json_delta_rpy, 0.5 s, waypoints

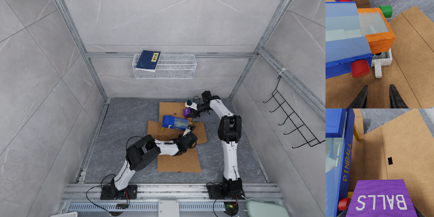R 504 -131 88, 8 77 -63, 100 -9 1, 58. L 333 -117 38, 72 -33 -61, -41 -91 1, 30. Camera -114 64 889, 64 -1 -77, 0 -100 1

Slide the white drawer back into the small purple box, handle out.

{"right": {"position": {"x": 1.6, "y": 0.9, "z": 0.1}, "rotation": {"roll": 0.2, "pitch": -0.1, "yaw": -0.1}, "grip": 0.50}, "left": {"position": {"x": -5.0, "y": 2.1, "z": -3.1}, "rotation": {"roll": -0.1, "pitch": 0.6, "yaw": 0.0}}}
